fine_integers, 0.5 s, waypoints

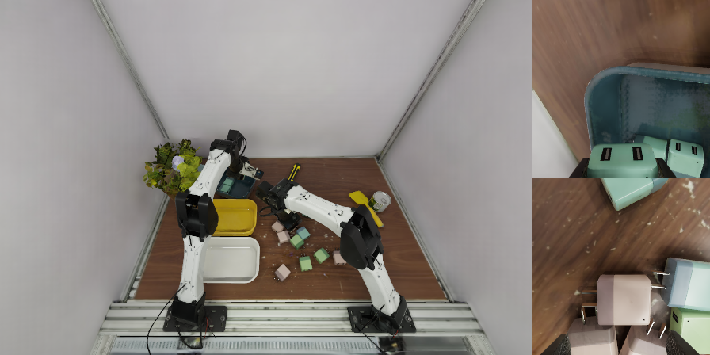R 325 -19 69, 18 -23 -96, -79 -62 0, 65. L 529 179 128, 33 -15 -93, -85 38 -36, 40. Camera -49 58 799, 64 2 -77, 0 -100 -2
32522,-1892,6915,26901,-13047,3979,6498,52903,17867,12814,-15880,24402,-4591,3999

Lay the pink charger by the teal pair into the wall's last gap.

33465,-1619,4763,27271,-13176,4019,6476,52953,17834,12897,-15883,24381,-4624,1932
